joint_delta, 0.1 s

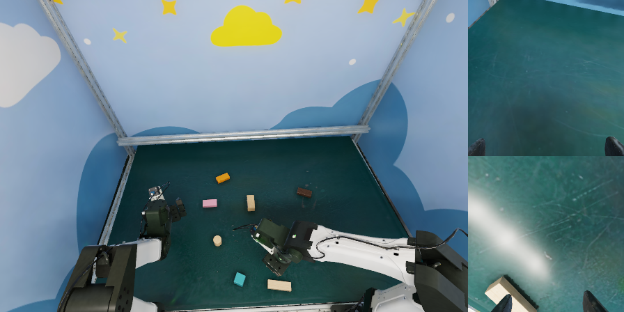R joints 59 91 56 -47 4 12, 166 -59 68, 13 9 -99, 71 -71 3, 62. L joints -2 90 24 35 -11 -12, 381 329 75, 84 18 -51, 25 -97 8, 92. Camera -45 65 832, 65 -1 -76, -5 -100 -3

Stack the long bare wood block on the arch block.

R530446454516477430495
